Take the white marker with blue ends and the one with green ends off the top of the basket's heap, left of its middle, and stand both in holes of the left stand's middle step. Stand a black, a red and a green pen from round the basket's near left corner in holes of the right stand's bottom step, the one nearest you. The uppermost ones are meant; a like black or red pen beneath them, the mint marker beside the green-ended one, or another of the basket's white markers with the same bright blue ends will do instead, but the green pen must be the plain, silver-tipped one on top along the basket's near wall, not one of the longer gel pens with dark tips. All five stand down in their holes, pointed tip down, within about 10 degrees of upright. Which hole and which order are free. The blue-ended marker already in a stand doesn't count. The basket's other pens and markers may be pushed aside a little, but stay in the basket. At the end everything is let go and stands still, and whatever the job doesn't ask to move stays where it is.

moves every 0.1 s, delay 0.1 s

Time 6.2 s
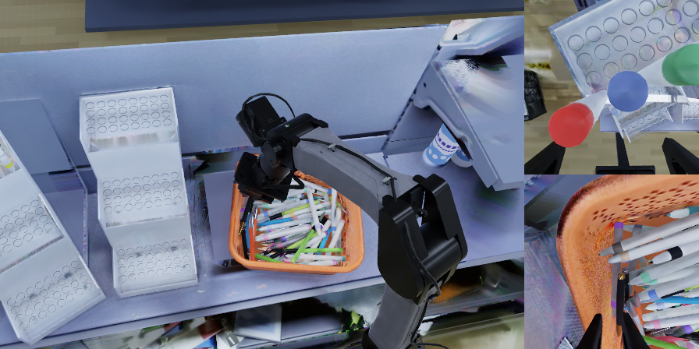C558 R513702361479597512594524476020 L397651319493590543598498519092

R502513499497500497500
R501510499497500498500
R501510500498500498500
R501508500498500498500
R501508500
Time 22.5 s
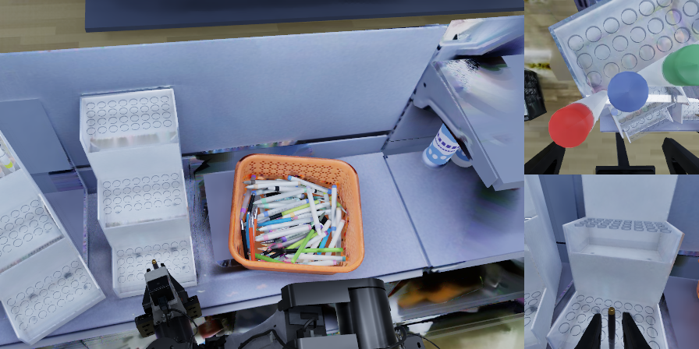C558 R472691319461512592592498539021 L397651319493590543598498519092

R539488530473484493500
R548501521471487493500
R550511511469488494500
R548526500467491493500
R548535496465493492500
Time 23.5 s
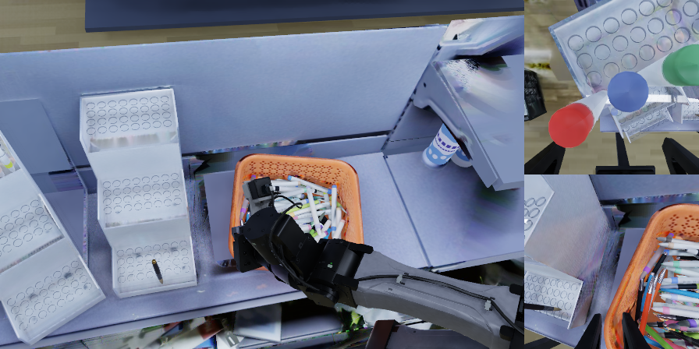C558 R509689336457568559589524537021 L397651319493590543598498519092

R510521502469507498500
R504525507474507496500
R500524509480506496500
R498523505486504496500
R497521505490502496500
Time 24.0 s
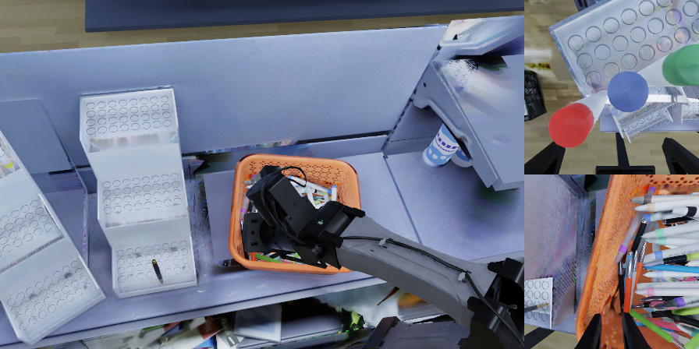C558 R514698340467586539594528518021 L397651319493590543598498519092

R496515504494501497500
R495510504497500498500
R495503503
R494500504
R494499504
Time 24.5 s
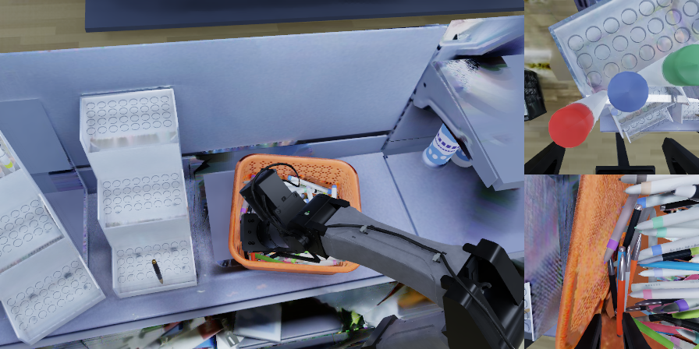C558 R515704341472590533596525514021 L397651319493590543598498519092

R494499504
R495499503
R495499504
R495499503
R496499502
R498500501
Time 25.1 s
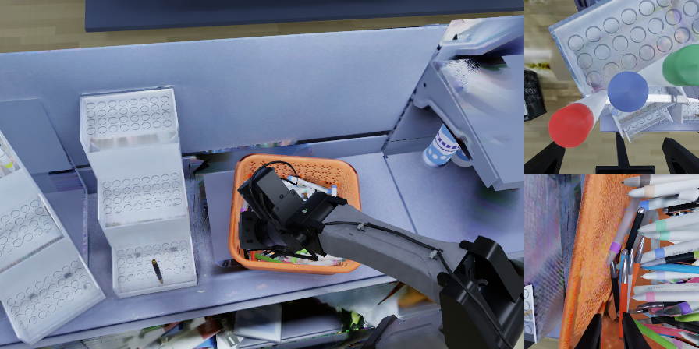C558 R514704341472590533596525514021 L397651319493590543598498519092

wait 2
R499503500499500499500
R500506500
R501513499497501497500
R502516498496501496500
R502517498496501496500
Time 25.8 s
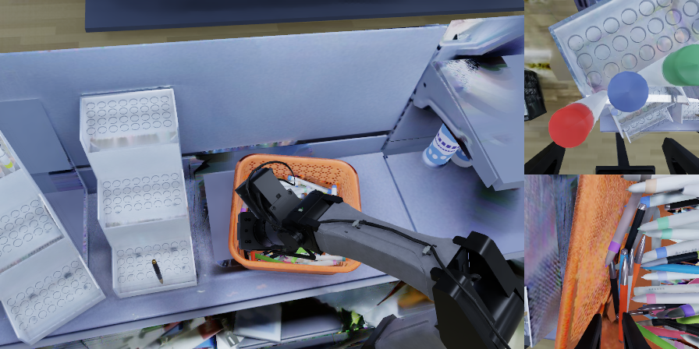C558 R514706341474591531596523514021 L397651319493590543598498519092

R502514498496501496500
R501510498497501497500
R501509499498501498500
R501508498498501498500
R502508498498501498500
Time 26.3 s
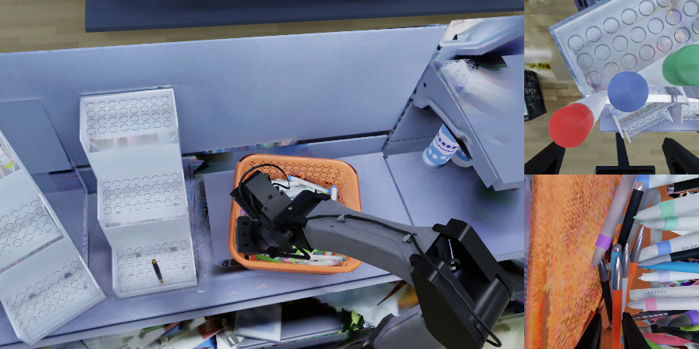C558 R514712341479594526597519512021 L397651319493590543598498519092

R502509498498501498500
R502508498498500498500
R501505498
R501503499
R501502499
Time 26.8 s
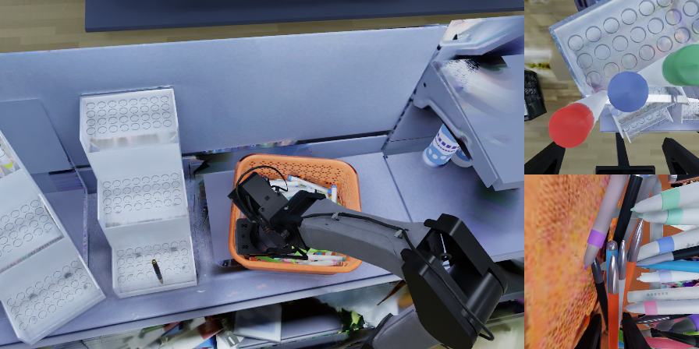C558 R515714340480595525598517511021 L397651319493590543598498519092

hold
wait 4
R501501499500500500480
R501501499500500500480
R501501499500500500493
R501501499500500500493
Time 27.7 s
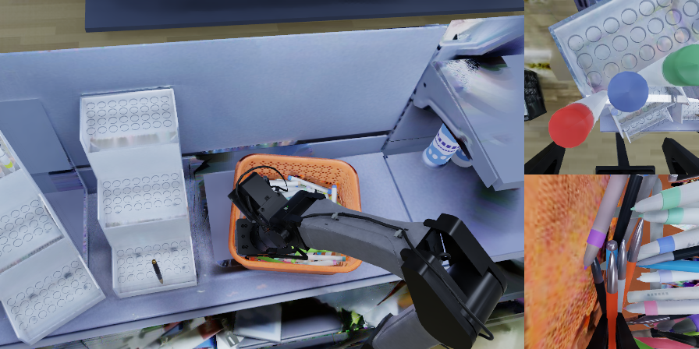C558 R515714340480595525598517511008 L397651319493590543598498519092

R501501499500500500493
hold
hold
hold
hold
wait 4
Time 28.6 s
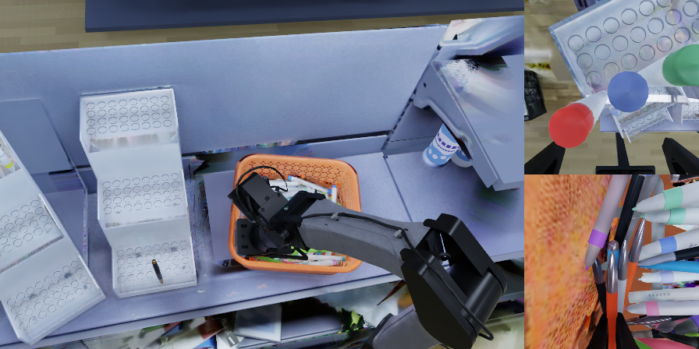C558 R514714340480595525598518511008 L397651319493590543598498519092

hold
hold
hold
hold
hold
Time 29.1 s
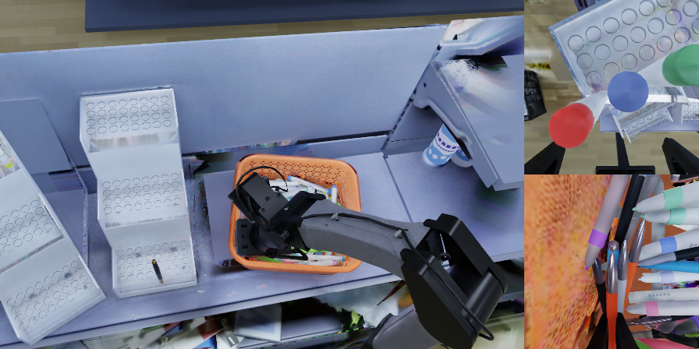C558 R514714340480595525598518511008 L397651319493590543598498519092

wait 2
R507497493497500496493
R514494487494500493493
R517473487494498492493
R521452487494497490493
R515438494501491491493
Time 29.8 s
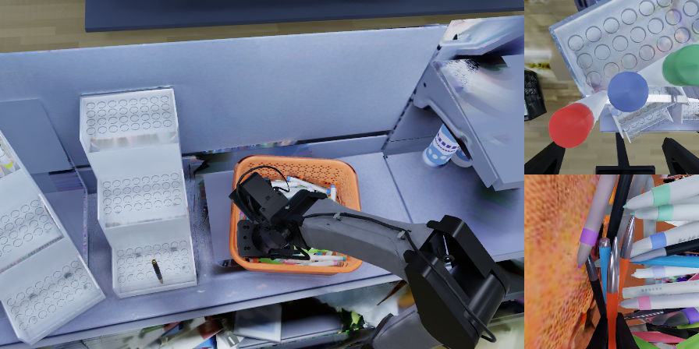C558 R517712338483596522598515511008 L397651319493590543598498519092

R508434501507485492493
R502450503512476487493
R499464505515471483493
R495476502516466479493
R494480502516465477493
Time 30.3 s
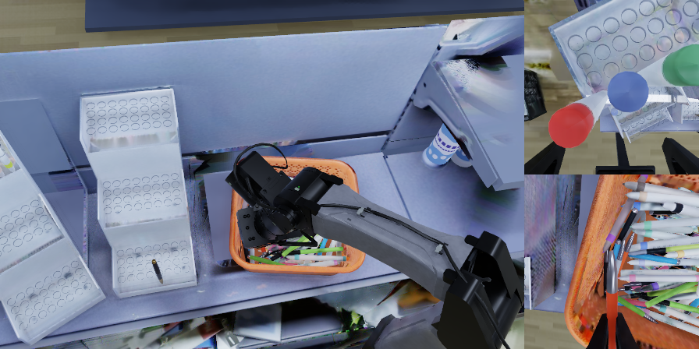C558 R516694338487596527595503532008 L397651319493590543598498519092

R493482503516465476493
R492483503516465475493
R492482503516466475493
R491480503516466475493
R490479503516466475493
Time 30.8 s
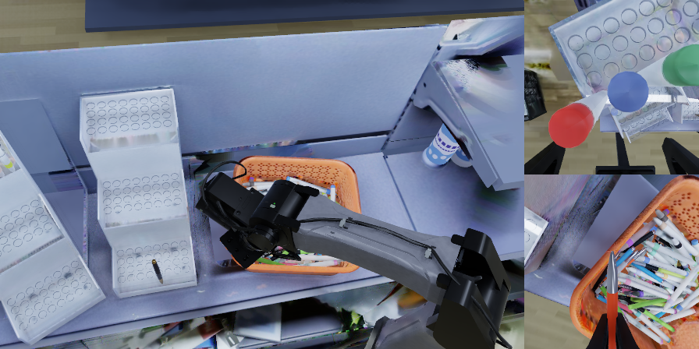C558 R512691334497592538569475567008 L397651319493590543598498519092

R490478502516466475493
R489477501516467474493
R488476500516467474493
R487475501517467473493
R486474501518468472493
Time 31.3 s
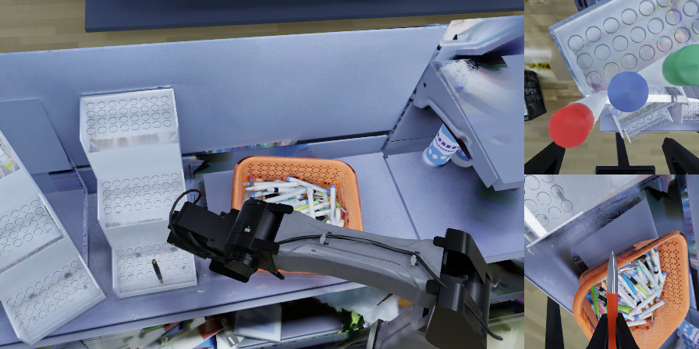C558 R506686330502585553522448583008 L397651319493590543598498519092

R484474502518468472493
R482474502519469471493
R480474503519470470493
R477474503520471470493
R473474504520472469493
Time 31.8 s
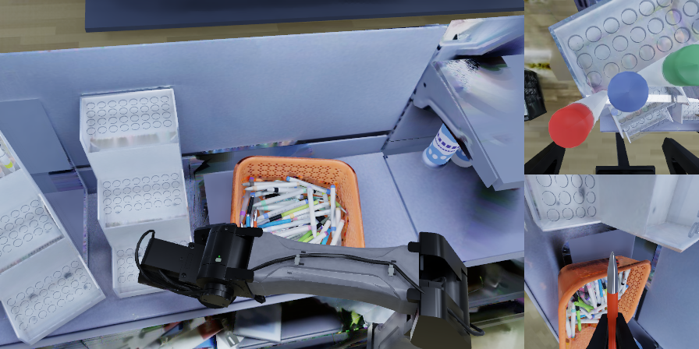C558 R499682328503575566477436573008 L397651319493590543598498519092

R472475503521473468493
R469476504521474467493
R468478503522475466493
R466480503523477465493
R464481502523478465493
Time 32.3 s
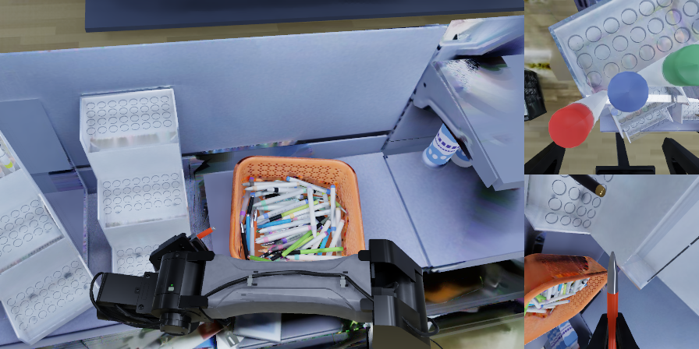C558 R486678326502560580434440546008 L397651319493590543598498519092

R463483500524479464493
R463484498524480464493
R463487495524481465493
R462490493523483466493
R465494492521486471493
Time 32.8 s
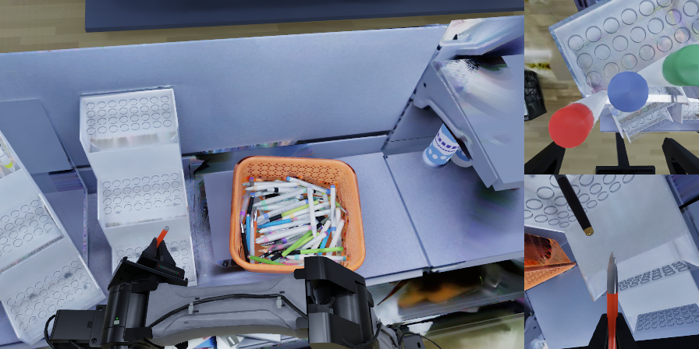C558 R472679324499541591408464516008 L397651319493590543598498519092

R468497493519488476493
R475500495516491481493
R477501497513493487493
R480503500510495494493
R484505502508496497493
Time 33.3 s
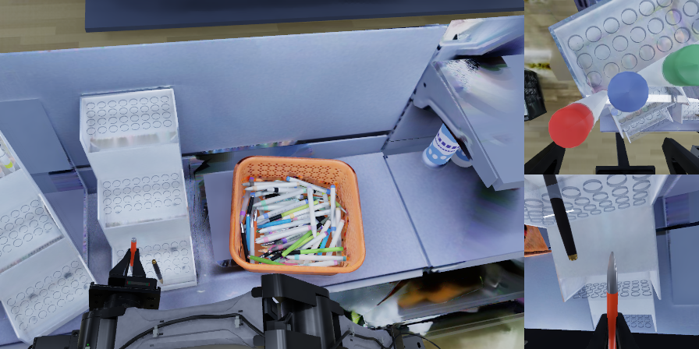C558 R463684321496530595401487500008 L397651319493590543598498519092

R490504503507498498493
R494504503507499497493
R496501504507499497493
R499502504507500496493
R499501503507500496493
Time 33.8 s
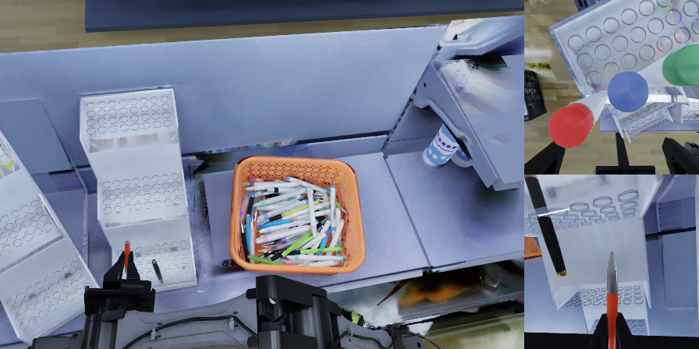C558 R461687321494529596401487498008 L397651319493590543598498519092

R497496502507500497493
R497496502507500497493
R497496502507500497493
R497496502506500497493
R497496501505500497493
R498494501504500499493
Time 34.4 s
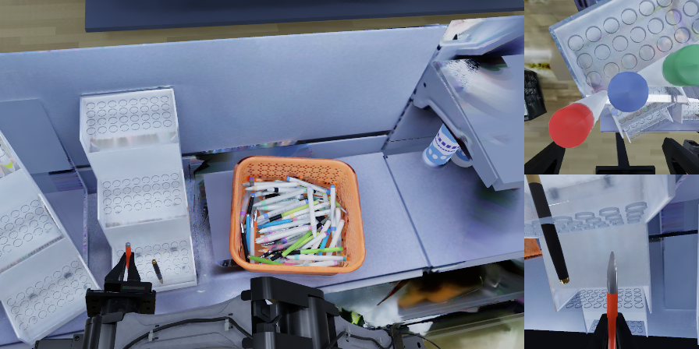C558 R461689322495526596401489498008 L397651319493590543598498519092

R500493501
R501495501
R501497500
R501498500
hold
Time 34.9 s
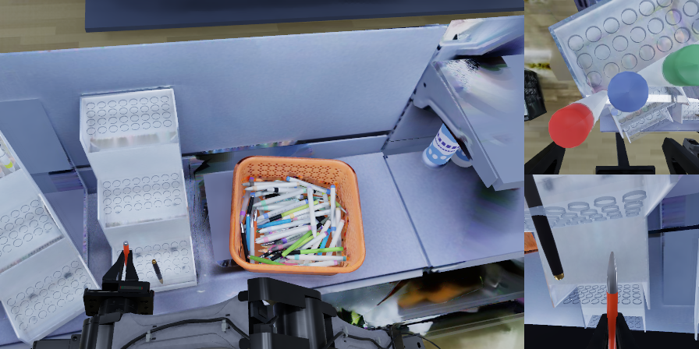C558 R460687322495523597401490497008 L397651319493590543598498519092

hold
hold
R502501501499499499493
R503503503
R502506502
R500505501499499502493
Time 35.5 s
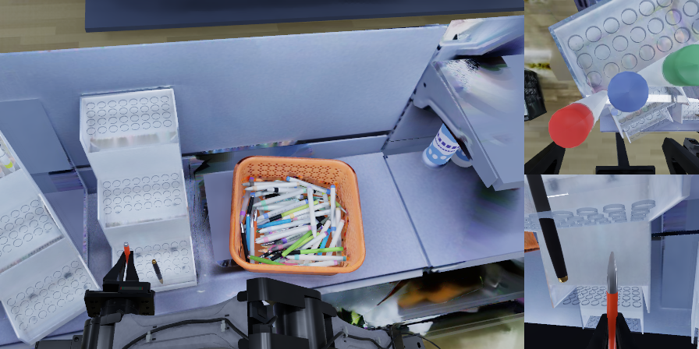C558 R461689322495523597400495496008 L397651319493590543598498519092

R499501501499500504493
R499499501499500504493
R500498501499500504493
R500498501499500504493
R500498501499500504493
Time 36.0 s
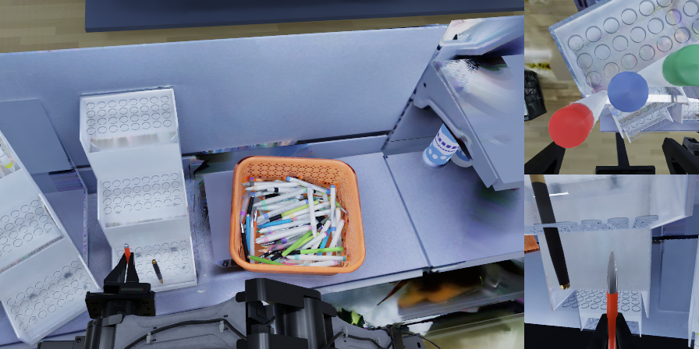C558 R460690322495523597400496496008 L397651319493590543598498519092

R501498501499500504493
R501497501499500504493
R500495501499501504493
R499493501499501504493
R499495501
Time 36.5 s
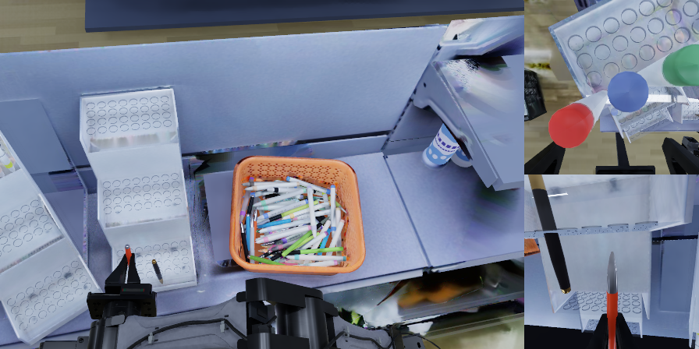C558 R461691322494523597400495495008 L397651319493590543598498519092

R499496500
R499496500
R499497500
hold
hold
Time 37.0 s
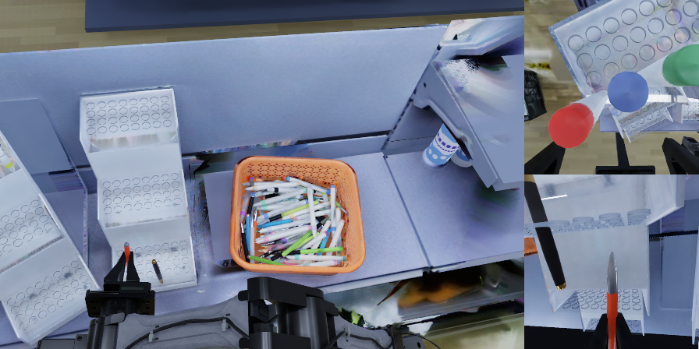C558 R460689323494523597400491496008 L397651319493590543598498519092

R502501500
hold
hold
hold
hold
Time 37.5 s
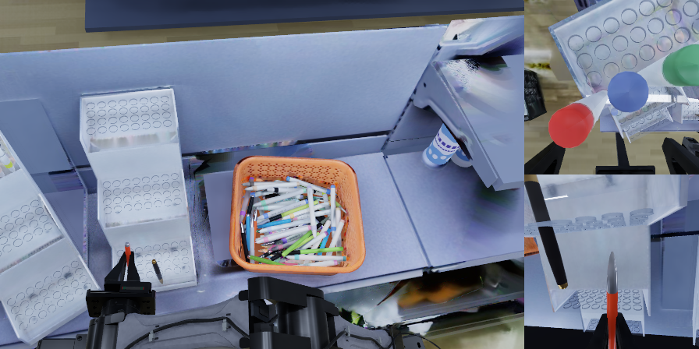C558 R461689322494524597400492496008 L397651319493590543598498519092

R499504499500499499493
R498508499
R498512498500499497493
R497516498
R497520497500499496493
R496524497500499496493
R495528496501499495493
R495532496501499494493
R495534496501499494493
R495532497501499495493
R495530496501499496493
R495530496501499496493
R495532496501499495493
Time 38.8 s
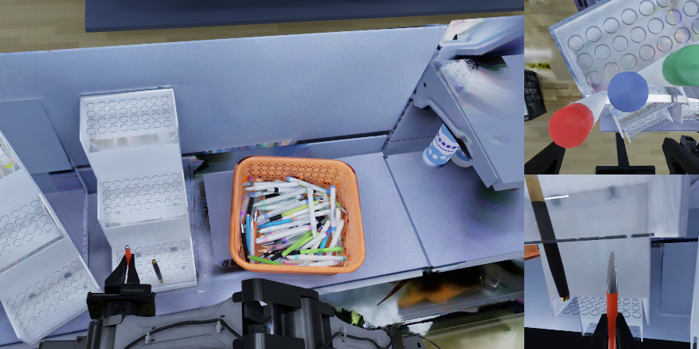C558 R460693322495524597400494496008 L397651319493590543598498519092

R495533497501499495493
R495529497501499496493
R495525497501499497493
R496524497501499497493
R496524497501499497493
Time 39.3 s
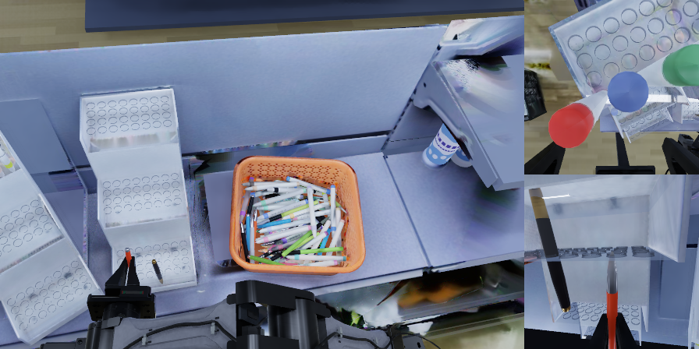C558 R460695322495524597400496496008 L397651319493590543598498519092

R497521498501499497493
R499513498
R500505498
R501502499
R502502499
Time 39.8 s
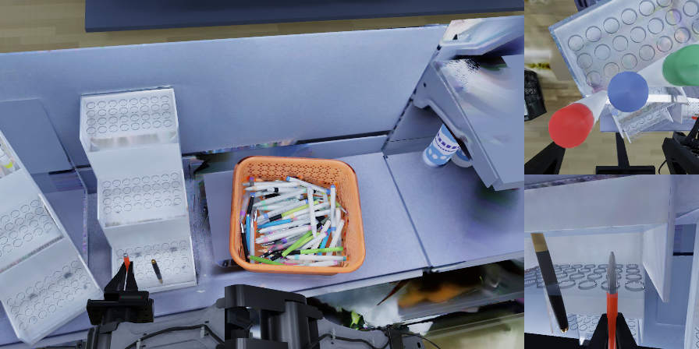C558 R459701322495524597400496496008 L397651319493590543598498519092

R502502499
R502501499
hold
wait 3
R501499501500500499514
R501500501500500499514
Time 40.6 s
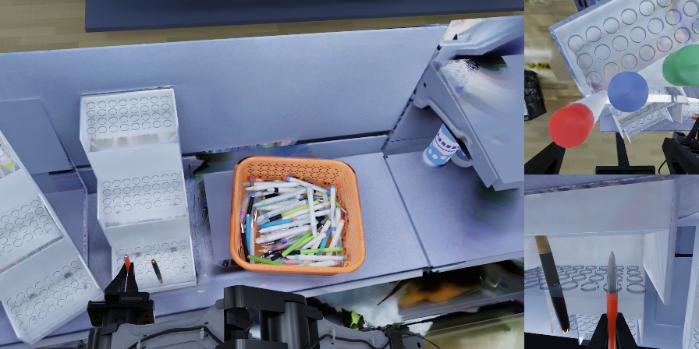C558 R459701322495524597400497495009 L397651319493590543598498519092

R501500501500500499511
hold
hold
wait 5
R505496492498500501500
R510494483497501501500
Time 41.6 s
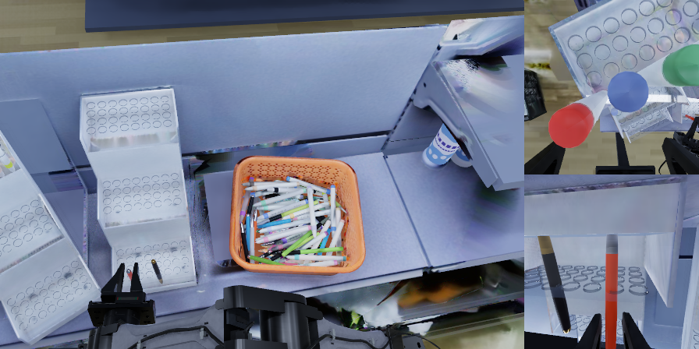C558 R459701322495524597400499495021 L397651319493590543598498519092

R513488478491502506500
R513483477486504512500
R518477486479508519500
R523465495474512526500
R529453500470515532500
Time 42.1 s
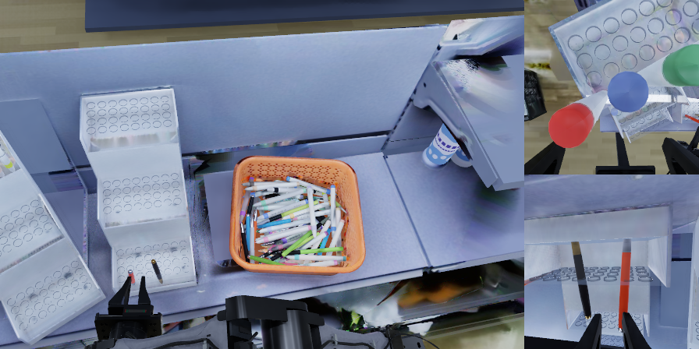C558 R463701315495533594400493498021 L397651319493590543598498519092

R535453503469517533500
R540461504468518531500
R542470501468518529500
R543475494468517528500
R542475489468517529500
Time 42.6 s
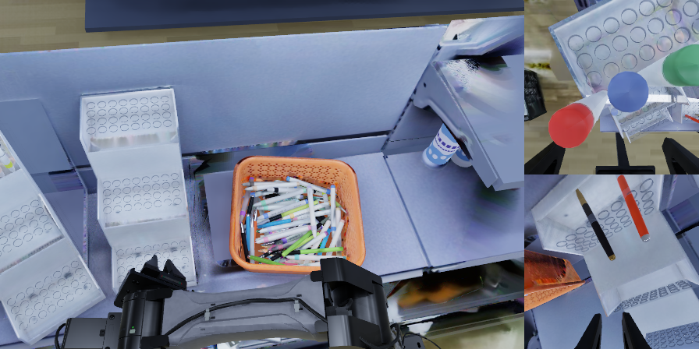C558 R476683318494559580411460523021 L397651319493590543598498519092

R542476487468517530500
R541479486468518530500
R537486488468519528500
R533492488468520527500
R527499490469521524500
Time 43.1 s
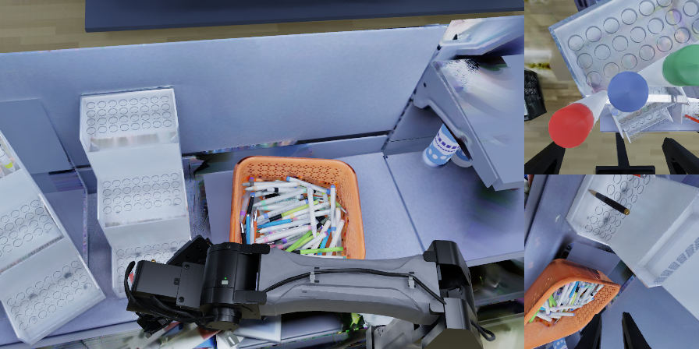C558 R493675318486579560435447555021 L397651319493590543598498519092

R523503491470522523500
R518507494471523522500
R515510497471525521500
R511513502472526520500
R505514505473528520500
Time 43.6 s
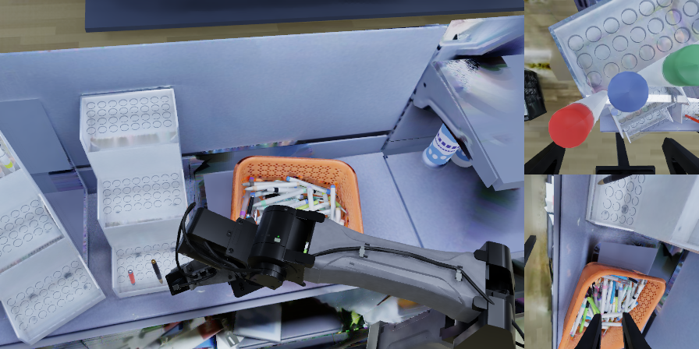C558 R506679322487591540465458584021 L397651319493590543598498519092

R503518511474529519500
R500520515476531519500
R500523517478529516500
R499527516479526513500
R497527512482521510500
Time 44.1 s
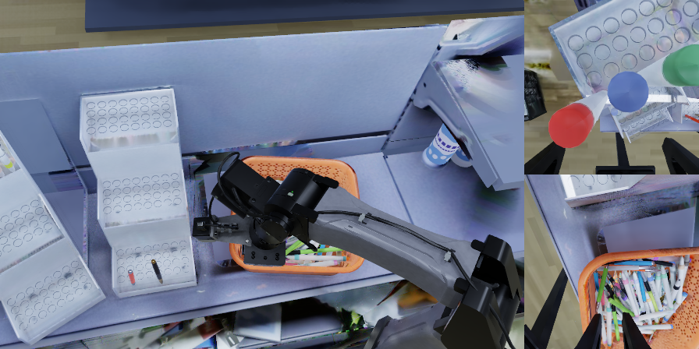C558 R515690331491597520506480598021 L397651319493590543598498519092

R496525509484518508500
R494522504487513506500
R493522502488510504500
R491516499491506504500
R489510497493504505500
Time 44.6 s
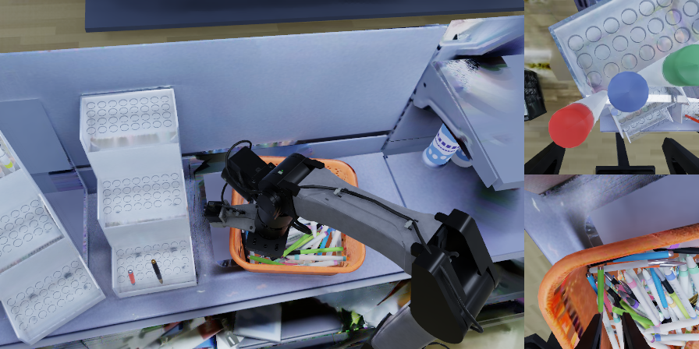C558 R520702335498600507523494597021 L397651319493590543598498519092

R488503497495504507500
R488499497496504508500
R488499497496504508500
R489499497496504508500
R489499497496503507500
R489498497497503507500
R490498497497503506500
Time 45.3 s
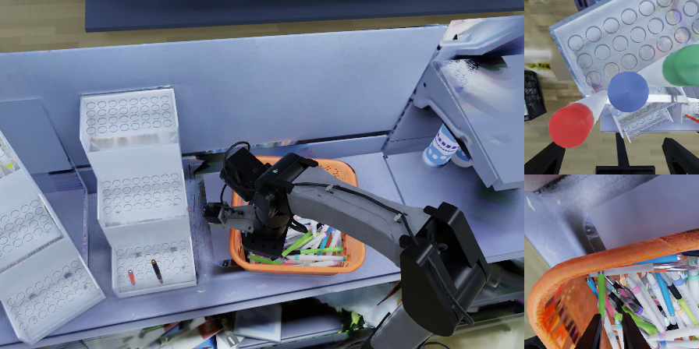C558 R519704335498600504524497597021 L397651319493590543598498519092

R492498498498502505500
R494498498499501504500
R497498499
R499499500
hold
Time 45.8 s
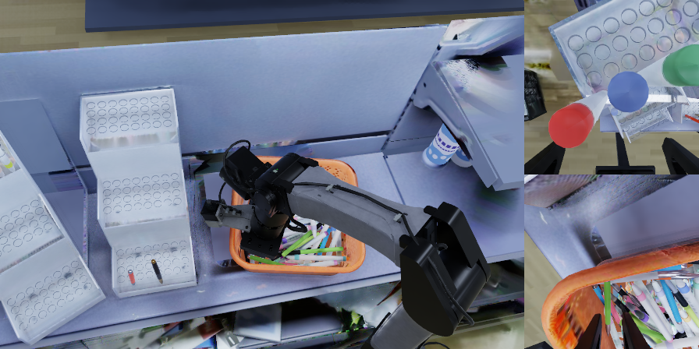C558 R517704335493600501527501596021 L397651319493590543598498519092

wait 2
R501498500
R500498501
R500498501
R500498500
R500498501
R500498501
R501506500498500497500
R503515498496499495500
R504522498494499493500
R504527497493499492500
R504526497493499492500
R504521497494499493500
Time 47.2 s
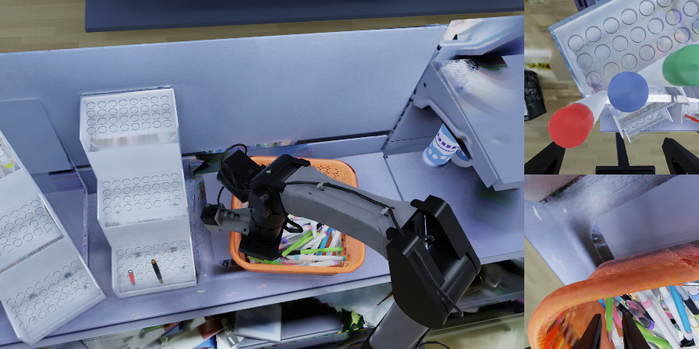C558 R517709334497600497527504596021 L397651319493590543598498519092

R504518497495499494500
R504517497495499494500
R504516497495499495500
R504516497495498494500
R504516497495498494500
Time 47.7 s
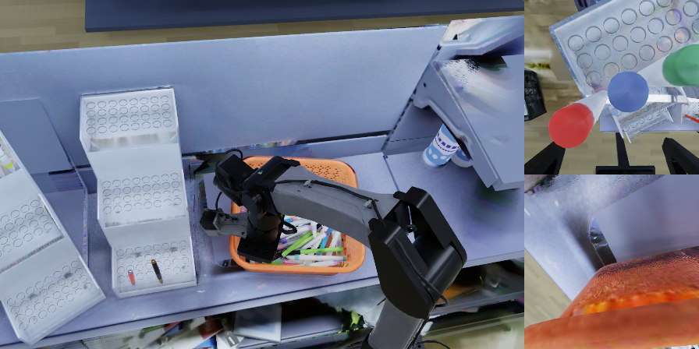C558 R518712334501600493527506596021 L397651319493590543598498519092

R504515497496498495500
R503511498497498496500
R502508498497498497500
R503508498497498497500
R503508498497498497500
R503508498497498497500
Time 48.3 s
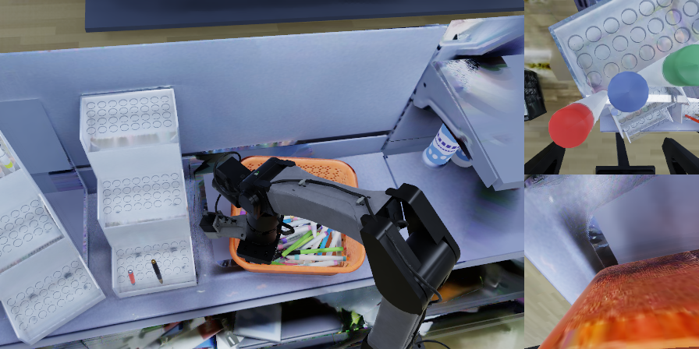C558 R518714333503600492527507596021 L397651319493590543598498519092

R502507498498499497500
R502504499
hold
hold
hold
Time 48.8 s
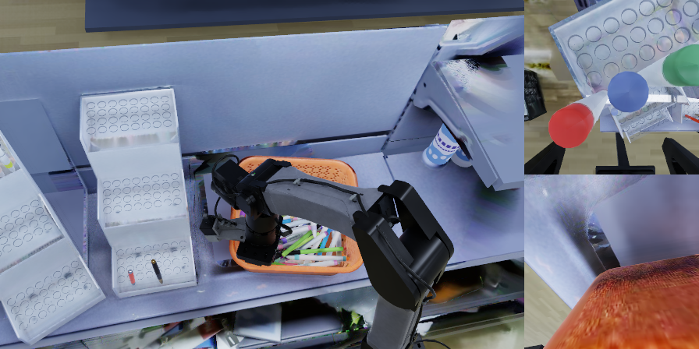C558 R519717333505599490526509596021 L397651319493590543598498519092

R501500500500500499480
R501500500500500499480
R501499500500500499493
R501499500500500499493
R500499500500500499493
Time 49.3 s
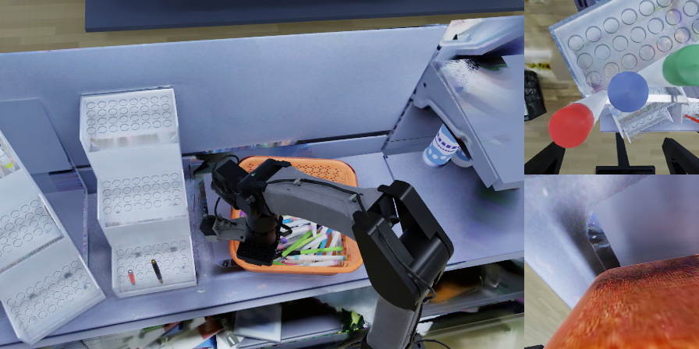C558 R519717333505599490526509596008 L397651319493590543598498519092

hold
hold
hold
hold
hold
R507493494497500497493
